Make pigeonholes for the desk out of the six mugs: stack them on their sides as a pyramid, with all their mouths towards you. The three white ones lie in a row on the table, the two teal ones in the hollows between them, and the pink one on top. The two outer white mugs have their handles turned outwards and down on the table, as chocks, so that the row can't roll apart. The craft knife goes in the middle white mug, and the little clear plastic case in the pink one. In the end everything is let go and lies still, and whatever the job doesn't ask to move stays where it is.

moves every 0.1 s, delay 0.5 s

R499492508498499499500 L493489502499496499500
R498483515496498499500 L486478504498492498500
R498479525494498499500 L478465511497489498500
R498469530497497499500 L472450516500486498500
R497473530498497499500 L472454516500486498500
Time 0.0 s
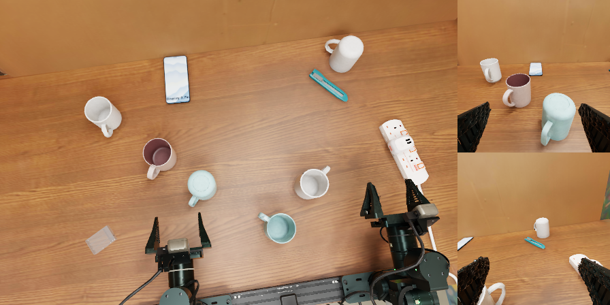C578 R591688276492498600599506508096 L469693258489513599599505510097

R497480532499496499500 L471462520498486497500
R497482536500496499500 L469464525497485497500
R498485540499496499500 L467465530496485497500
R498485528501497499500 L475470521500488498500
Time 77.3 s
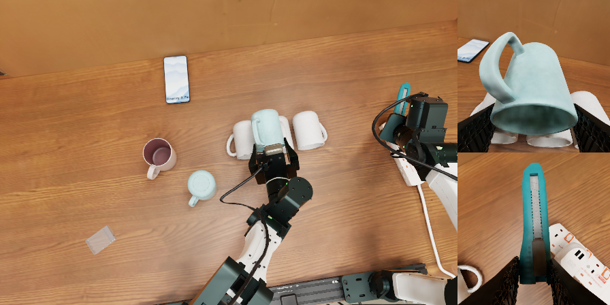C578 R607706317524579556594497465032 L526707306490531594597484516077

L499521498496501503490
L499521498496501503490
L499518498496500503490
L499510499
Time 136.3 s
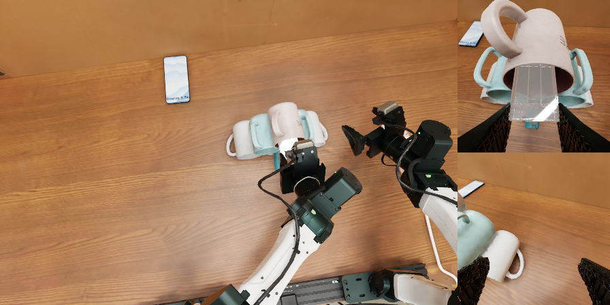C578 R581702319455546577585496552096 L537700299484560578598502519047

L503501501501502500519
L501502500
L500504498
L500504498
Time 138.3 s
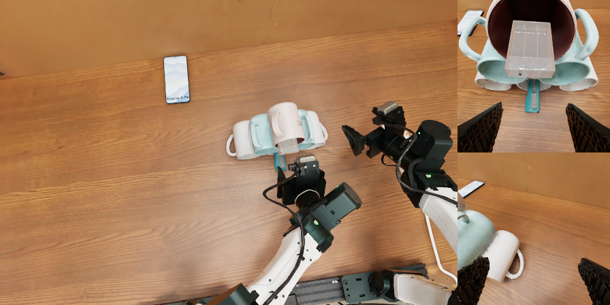C578 R581702319455546577585496552096 L540709290485562577599505515049

L496492508
L497493510
L498494511
L500494509
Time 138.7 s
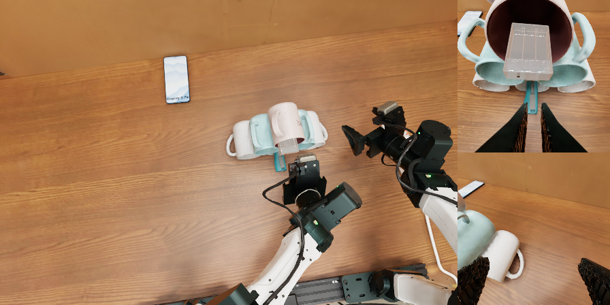C578 R581702319455546577585496552096 L540708291486561578599504515015

L502495506
L503495504
L503495504
L503495504
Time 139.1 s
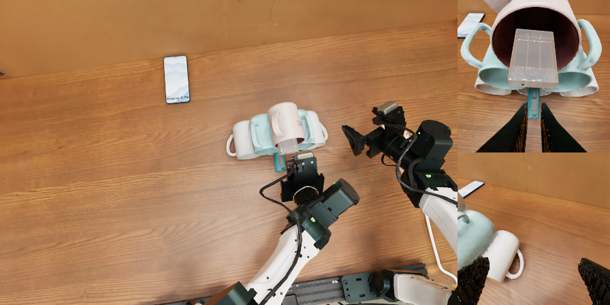C578 R581702319455546577585496552096 L539707294485560578599503516015

L502495504
L502496503
L501497502
hold
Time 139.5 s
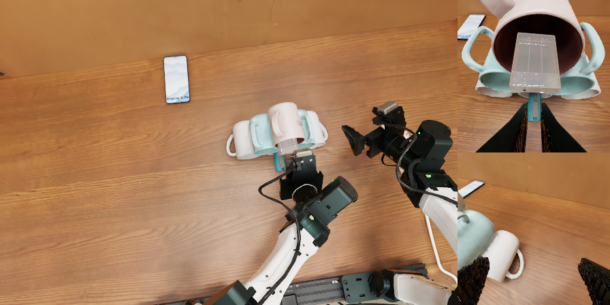C578 R581702319455546577585496552096 L538707294485560578599504516015

hold
hold
hold
L498500505
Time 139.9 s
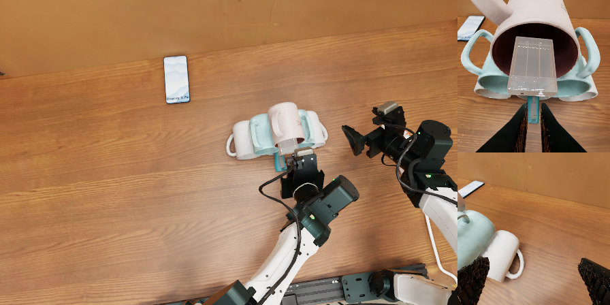C578 R581702319455546577585496552096 L539706295485560579599503516015

L497500509
L497499513
L498499512
L500499511
L500499509
L501500506
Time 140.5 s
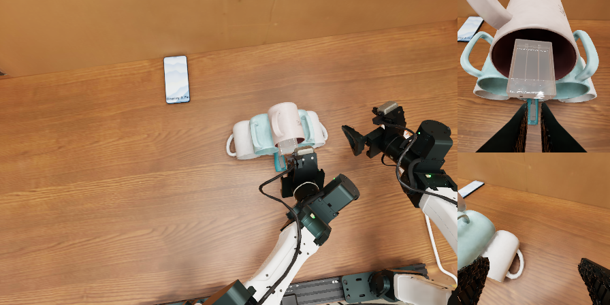C578 R581702319455546577585496552096 L539706297485559579598502517015

L501500506
L501499507
L500499508
L500499505
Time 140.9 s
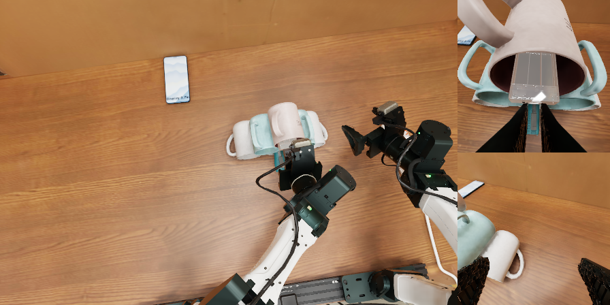C578 R581702319455546577585496552096 L538706301484559579598502518015

L501500502
hold
hold
hold
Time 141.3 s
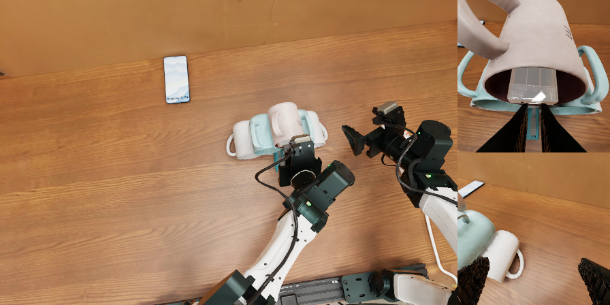C578 R581702319455546577585496552096 L537705303484559579598503517015

L503499493
L504497486
L505494474500500501500
L504491463
L505484460
L502479464503498498500
L500478471504497497500
L497483475503497497500
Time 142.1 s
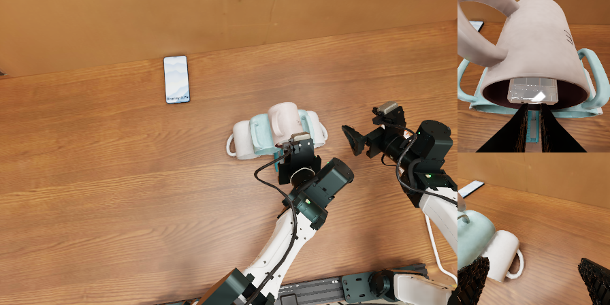C578 R581702319455546577585496552096 L538706303485560578599504517015

L496480475502497498540
L495475475502498499540
L496476481503498498540
L498478489504498496540
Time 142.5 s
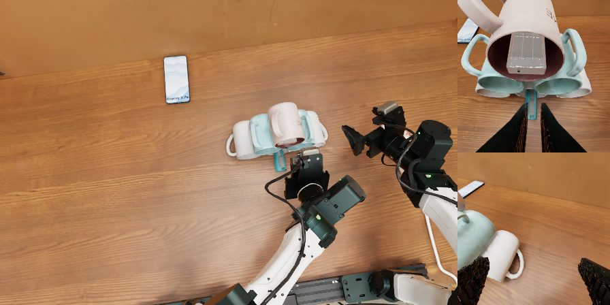C578 R581702319455546577585496552096 L541703293486561578599505514015

L498483494504498496532
L498486495504498497513
L498486495504498498500
L498486495504499498500
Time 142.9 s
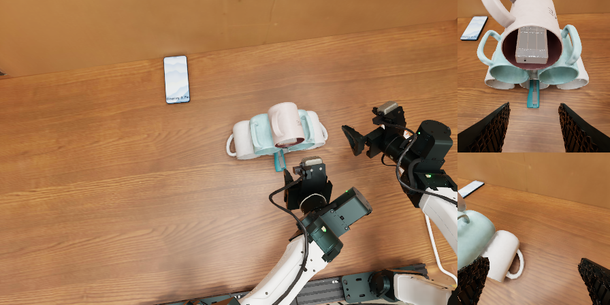C578 R581702319455546577585496552096 L541700287485562577599506515059

L499488495503499498500
L498493496
L498500497
L498504498
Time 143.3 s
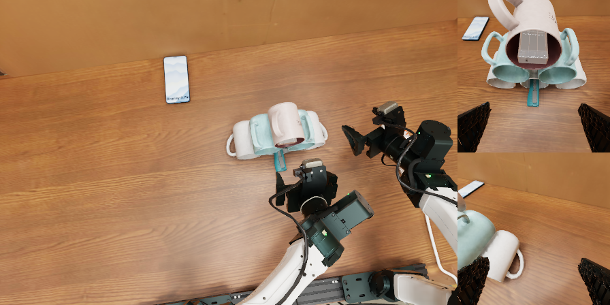C578 R581702319455546577585496552096 L541698286485562577599505516097

L499504498
L499505499
L499504499
L499504499
